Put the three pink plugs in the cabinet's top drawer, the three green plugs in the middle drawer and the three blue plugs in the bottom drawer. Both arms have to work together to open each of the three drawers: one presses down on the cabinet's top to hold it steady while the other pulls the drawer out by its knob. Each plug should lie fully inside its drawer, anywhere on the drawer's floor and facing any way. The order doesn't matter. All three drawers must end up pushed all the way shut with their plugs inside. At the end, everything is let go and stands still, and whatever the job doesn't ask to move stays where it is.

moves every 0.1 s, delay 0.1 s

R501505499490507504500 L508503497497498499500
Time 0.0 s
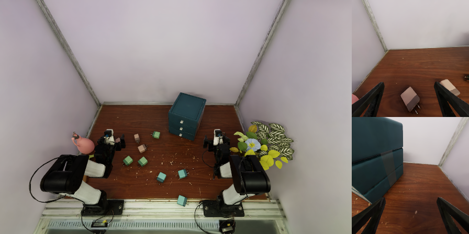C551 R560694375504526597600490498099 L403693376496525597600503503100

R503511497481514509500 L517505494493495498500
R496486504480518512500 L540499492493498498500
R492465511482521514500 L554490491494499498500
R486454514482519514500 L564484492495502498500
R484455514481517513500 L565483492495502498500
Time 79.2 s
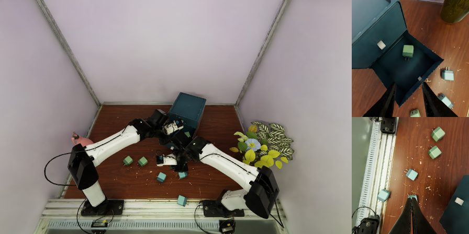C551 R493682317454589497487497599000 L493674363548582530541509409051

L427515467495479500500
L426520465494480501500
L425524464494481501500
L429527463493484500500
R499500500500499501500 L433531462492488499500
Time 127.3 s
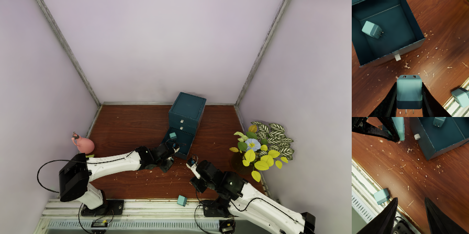C551 R523694311467586539573497568051 L492698339535589529568497427041

R505512491496497497500 L537486538498539501490
R505512491496497497500 L535490537497539501490
R505512491496497497500 L535495539496538501490
R505512491496497497500 L534499539495537501490
R505510492497497497500 L532507537497530499490
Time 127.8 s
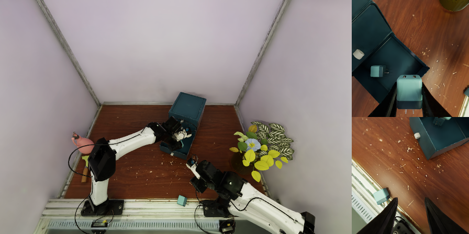C551 R523694311468586539573497568051 L508692362543590512535496406041

R504507494498498498500 L530514533499524498490
R502504496 L519522515499515499490
R501502498 L512526504500507499490
L505519495499504500490
L507509496500502498490
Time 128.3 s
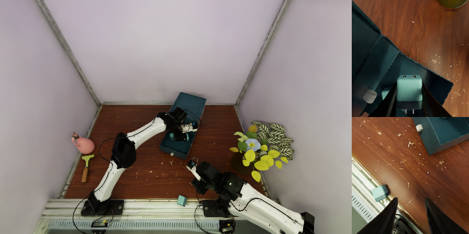C551 R525697309469588536572497569051 L517699374543590503517495402041

L510497500502502496490
L510497499502502496490
L509498498501502497490
L508498497501502497490
L506498498500502498490
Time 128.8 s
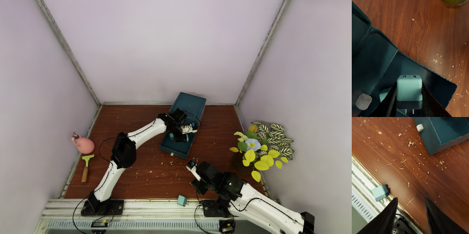C551 R524697309469588536572497570051 L517700375544590504517496401041

L504499498
L503498498
L503498499
L502499499
L502499500
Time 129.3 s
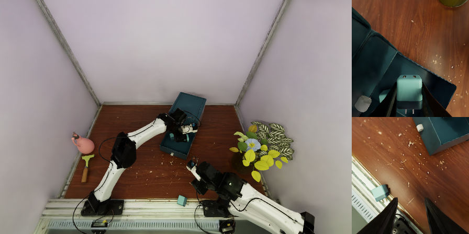C551 R524697309469588536572497570051 L518700374545589503516495401041

hold
hold
hold
hold
L500503499
